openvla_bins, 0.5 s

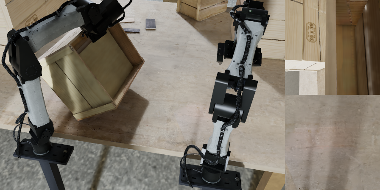R 324 -112 971, 7 38 92, 98 13 -13, 94. L -216 -264 1074, -39 -19 90, 53 76 39, 8. Camera 855, 0 -76 -64

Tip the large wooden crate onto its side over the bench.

128 128 128 128 128 128 255 163 134 109 140 139 128 61
